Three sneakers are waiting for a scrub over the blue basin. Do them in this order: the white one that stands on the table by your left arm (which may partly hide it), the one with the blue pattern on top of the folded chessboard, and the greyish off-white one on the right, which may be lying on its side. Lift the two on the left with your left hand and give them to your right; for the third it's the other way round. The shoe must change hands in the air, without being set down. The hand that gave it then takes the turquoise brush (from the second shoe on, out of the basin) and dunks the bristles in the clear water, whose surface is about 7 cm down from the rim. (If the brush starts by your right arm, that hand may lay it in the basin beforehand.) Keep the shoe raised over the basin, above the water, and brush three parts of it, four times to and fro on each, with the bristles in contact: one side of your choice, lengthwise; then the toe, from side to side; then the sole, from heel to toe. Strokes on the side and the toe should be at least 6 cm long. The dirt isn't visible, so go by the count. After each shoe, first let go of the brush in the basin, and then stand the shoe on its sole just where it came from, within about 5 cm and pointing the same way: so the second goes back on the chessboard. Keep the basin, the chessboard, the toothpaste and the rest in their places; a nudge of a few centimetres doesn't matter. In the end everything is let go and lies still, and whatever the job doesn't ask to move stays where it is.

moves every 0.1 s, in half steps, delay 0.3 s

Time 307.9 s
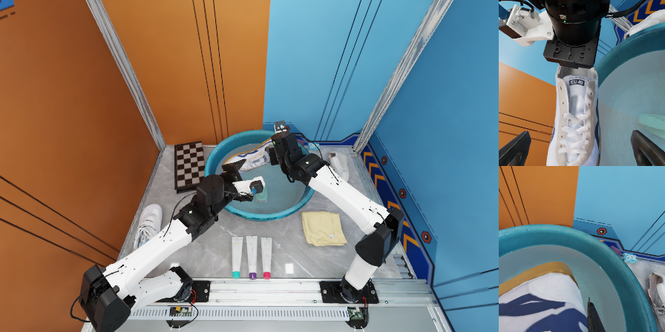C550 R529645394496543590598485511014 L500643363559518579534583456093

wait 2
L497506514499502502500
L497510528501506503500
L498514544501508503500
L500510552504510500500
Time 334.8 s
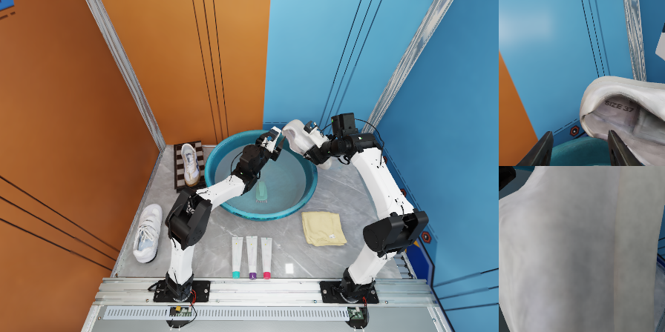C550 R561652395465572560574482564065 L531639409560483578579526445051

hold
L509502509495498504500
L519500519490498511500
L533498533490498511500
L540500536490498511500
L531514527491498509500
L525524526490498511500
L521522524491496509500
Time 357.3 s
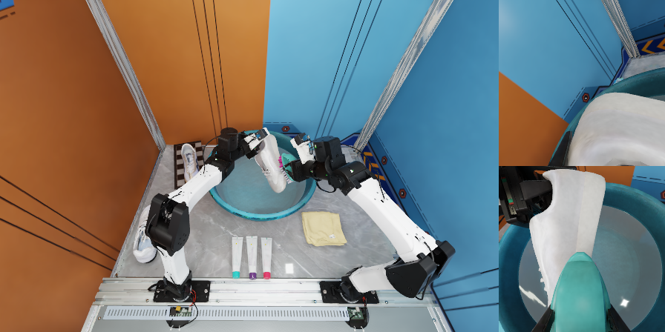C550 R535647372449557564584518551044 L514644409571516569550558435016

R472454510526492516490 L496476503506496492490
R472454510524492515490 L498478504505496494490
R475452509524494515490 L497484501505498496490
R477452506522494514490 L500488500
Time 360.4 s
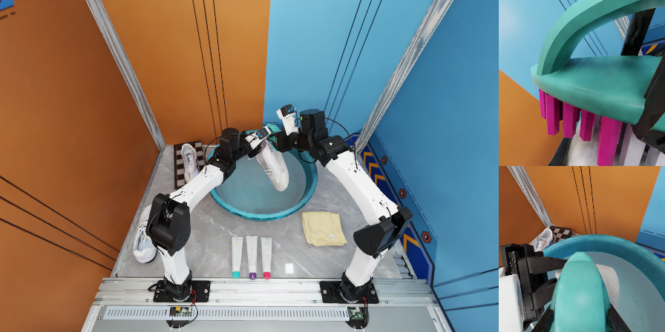C550 R521635395441543568580519558045 L515643409570514570552558437016

R512546446493502496490 L496486503505496496490
R513558435491500495490 L496492503
R511554445489500494490 L495494502
R497536494489500494490 L495494502
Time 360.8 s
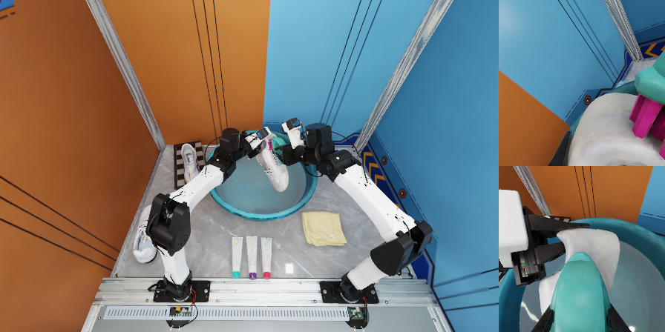C550 R526641384442545568580519556045 L515642409570513570552558437016

R484518544488500494490 L497498501
R474508577486500493490
R476514569487498495490 L499506497
R480496582493502496490 L510508489496508503490
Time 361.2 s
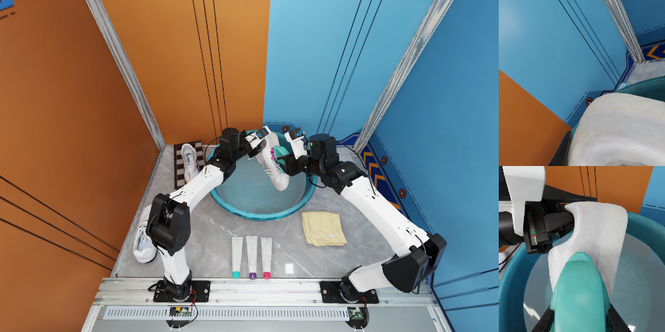C550 R527643379442546567580519557045 L514640410569511572554558440016

R484478595496508498490 L524510481496512503490
R495496554498508499490 L520510483496512503490
R514534491495508497490 L505508494
R529568436491508495490 L496508500
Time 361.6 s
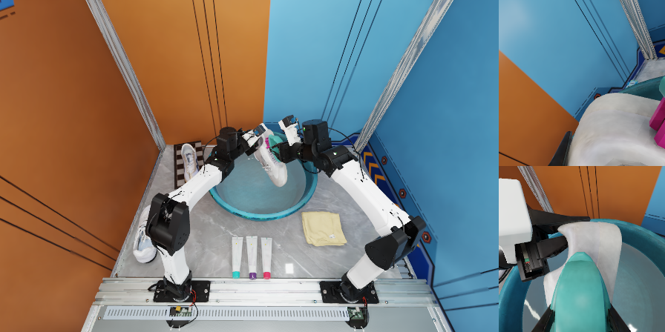C550 R522636392440545566579519558045 L513640411567510573556558441016

R527558440491508495490 L491498504
R520552443491504495490 L489492508504494500490
R512552446490502497490 L489492508504494500490
R515560436488500496490 L492494507503494499490
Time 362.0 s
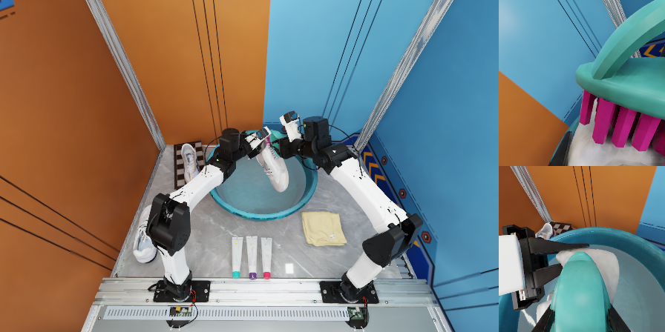C550 R525639388442545568581519556045 L515642409571513570552557436016

R512556443488500496490 L492494507503494499490
R497536494488500494490 L494494503
R482518543488500494490 L495494504
R474506577488500494490 L496498503
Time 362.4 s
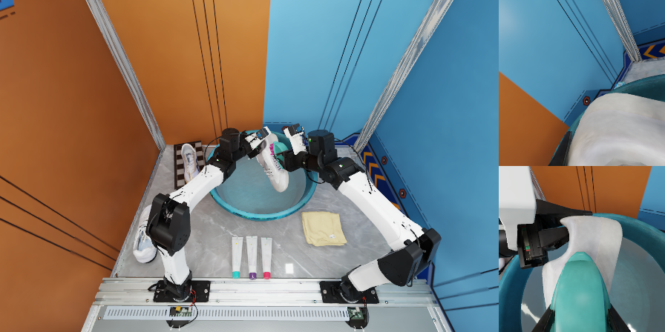C550 R528644378442546567580519557044 L515642409570513570552557437016

R477512567488498494490
R481502576489502494490 L501504498
R484484591493506496490 L507504495
R497500550496506498490 L511504492500506500490
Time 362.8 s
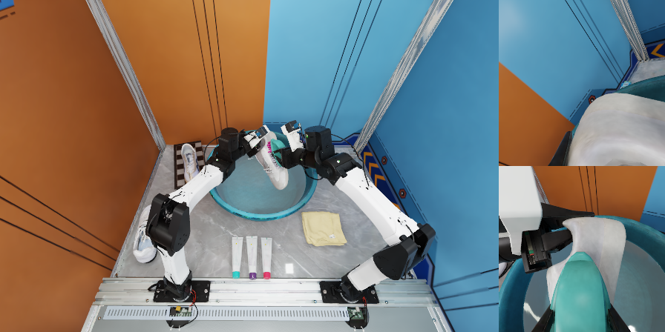C550 R523639386441545566579519558044 L512641411567511573555558440016

R514536489495506497490 L507504495
R529564432490506497490 L504506497
R527552435490506497490
R520546440492504498490 L498494504
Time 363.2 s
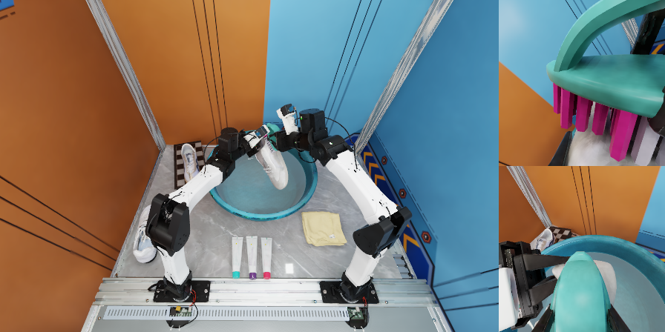C550 R521635395441543568580519557044 L513641410568512572554558439016

R511546445495500497490 L498496504
R513558435491500495490
R511552445489500494490
R496532495489500494490
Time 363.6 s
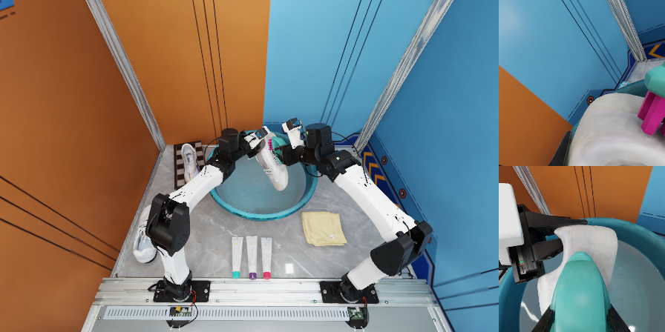C550 R526641384442545568581519556044 L514641410569511571554558439016

R484514544489500494490
R477504576488500494490
R477510567488498494490
R483500577489502494490
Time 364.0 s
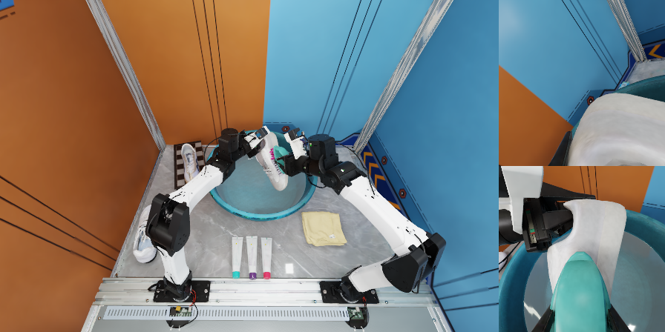C550 R527643379441547566580519557044 L514641410569511572554558439016

R484484588493506496490 L504500497
R496500547496506498490 L506500497
R514534489494506499490 L505500498
R530564434490506497490
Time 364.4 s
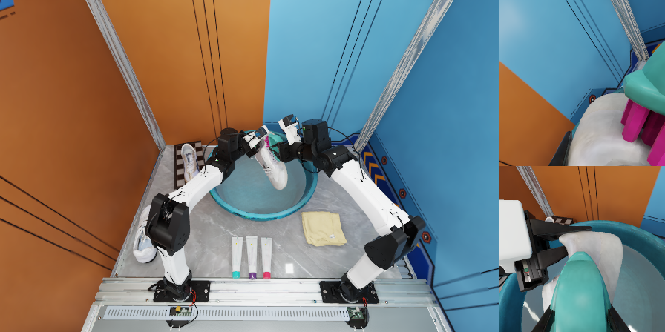C550 R522636392441545567579519558044 L513641410568511572555558440016

R526550437492506498490 L499492502
R521546441493504496490 L498492504
R511544445495502497490 L498494504
R513558435491500495490
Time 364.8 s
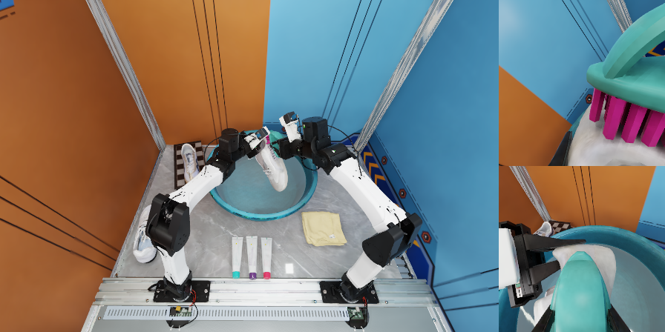C550 R525640388442546567581519556044 L514642409569513571553558438016

R511554445489500494490
R497534494487500495490
R484514544488500494490
R475506575486500493490 L499504502
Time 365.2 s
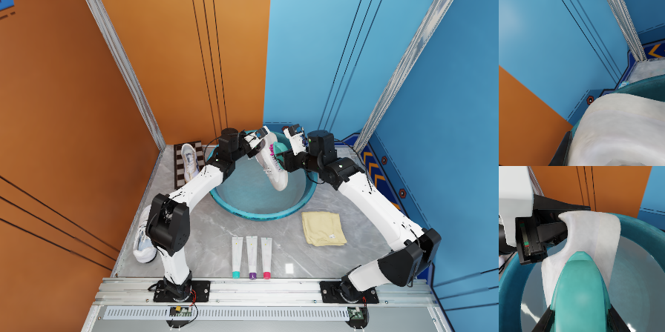C550 R528644378442546567580519557044 L514641410569511571554558439016

R477512567488498494490 L500506500
R482506578488500494490 L503508499
R483494593489502494490 L507508495
R496478572491504495490 L508506493
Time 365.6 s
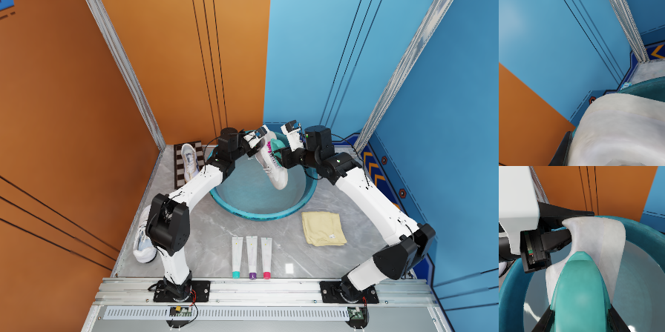C550 R523639386441545566579519558044 L513640410568510573555558440016

R517482524491504495490 L504506497
R523504487485502494490 L497506501
R515508483488500496490 L496506503
R508512488490500497490 L496506503
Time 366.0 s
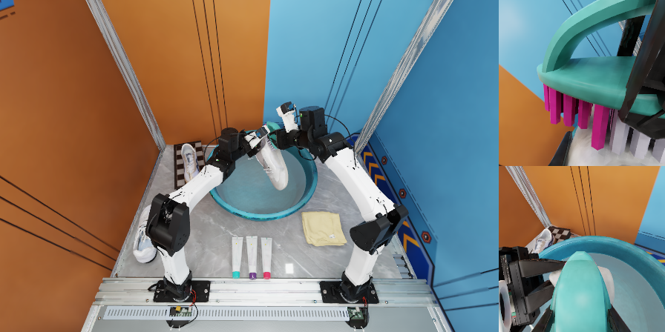C550 R522632398442544568580519557044 L514640410569510572554558439016

R506514492492500498490 L496506503
R507512495493500496490 L497506501
R506510497495500497490 L499506502
R506508497 L499506502
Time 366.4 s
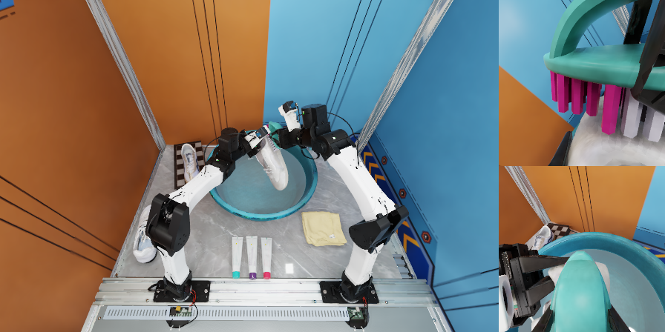C550 R523632396442547567580519556044 L514640409569510571554558439016

R503504499 L499506502
L499506502
L499506502
L499506502
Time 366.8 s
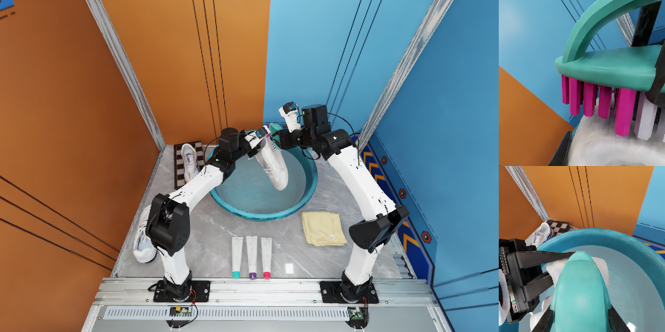C550 R524633396443549566581520556044 L514640409569510571554558439016

L499506502
L499506502
L500504500
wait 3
R505492498 L497502501
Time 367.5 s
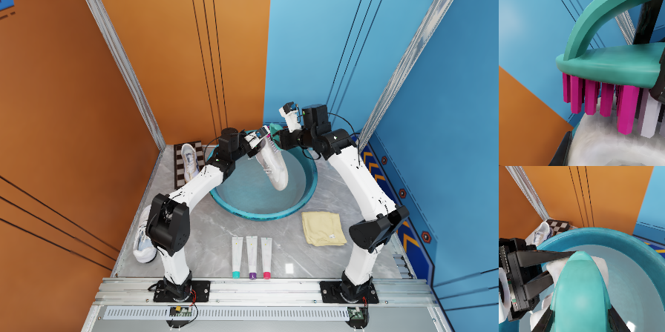C550 R524633396443549566581520556044 L514640409569511571554558439016

R511482492501502503490 L496504503
R524474481504504505490 L486506506496496495490
R534474468507508508490 L478510509493492492490
R545472449512514515490 L462516516489486486490
R547464439522518523490 L446520526486480479490
R546460438530524529490 L433516533484474474490
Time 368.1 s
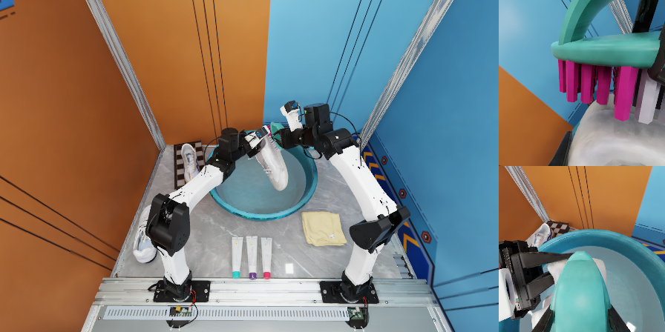C550 R526632394443549566581520555044 L514641409569511571554557438016

R544460446535526532490 L429506537486470470490
R538468452538530535490 L430500536484468465490
R533476454540532536490 L430500536484466462490
R527484453541532539490 L431502534480466460490
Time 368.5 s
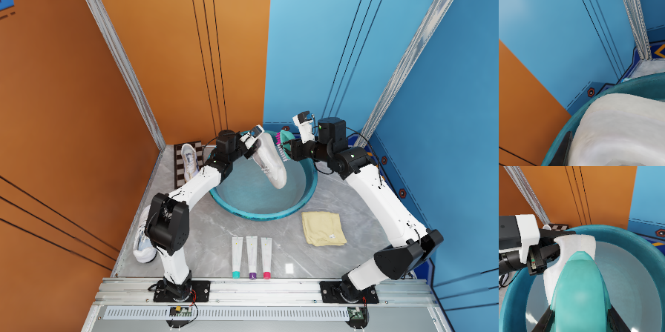C550 R534631381444538574583523551044 L506645414562513577565546440016

R528484454543534543490 L432502532476464459490
R530484459543536543490 L436502528475464458490
R528486463542536544490 L442500522471466456490
R522490475542536544490 L452494509468468457490
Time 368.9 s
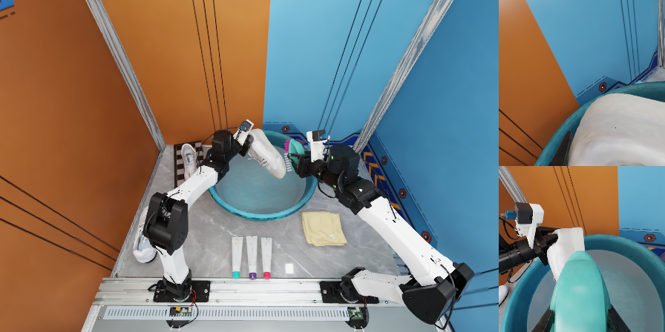C550 R538634371449519584585527546044 L498646418551512585580529447016

R518496482542538544490 L461482498469470455490
R511496501534532538490 L474470489477476461490
R511490514528528533490 L485464481484484469490
R508486524522522527490 L492456476492490476490
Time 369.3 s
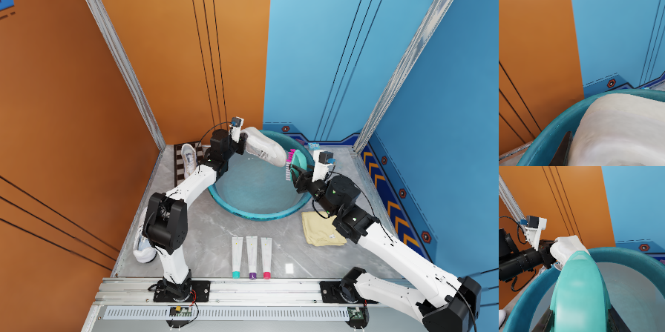C550 R538638365458497591586532541044 L492649421540519590591505458016

R506494519516518522490 L495450479498492481490
R503502513511512514490 L498450481503496486490
R502506510506508510490 L500452487506498489490
R501510512503506508490 L498454490506498492490
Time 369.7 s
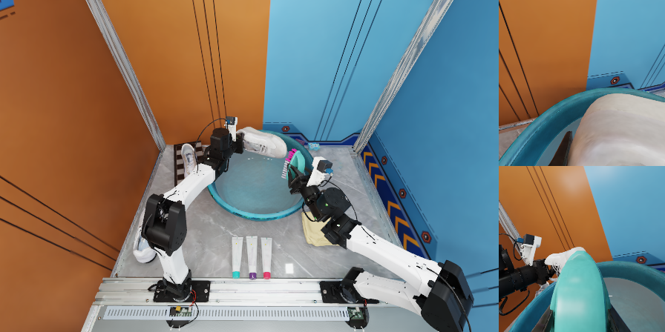C550 R537638368468483593586537536044 L489650419535524590594491466016

R497516514500504504490 L497454492508498493490
R496520516 L497452492510498494490
R498516512 L499454493510500494490
R499508506 L501462494509500496490
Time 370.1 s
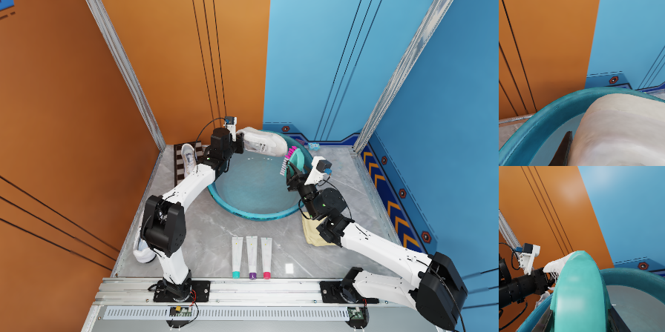C550 R536637369470479593585538536044 L489650419535525590594489467016

R503504504500504504490 L501478498506500497490
R504502505500504504490 L502496501
R504502505 L503506504
R503504504 L500508504
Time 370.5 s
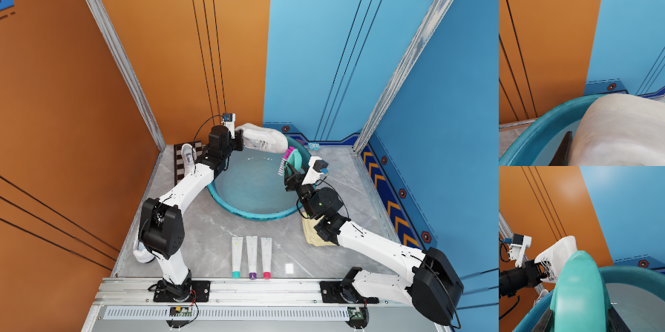C550 R535639370470480593585538536044 L489643417535521591594488467016

R504504502 L500508504
R504502502 L501510503
L501512503
L501514503
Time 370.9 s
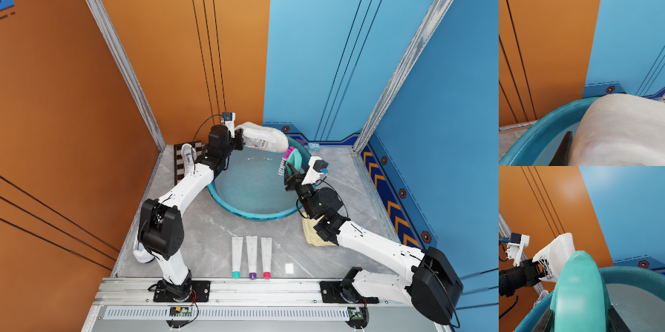C550 R535639371471480593585538535044 L489642418535519592593488467016

R500504500 L501516503
R498506499 L501516503
R498506499 L501516503
R500506500 L501516503
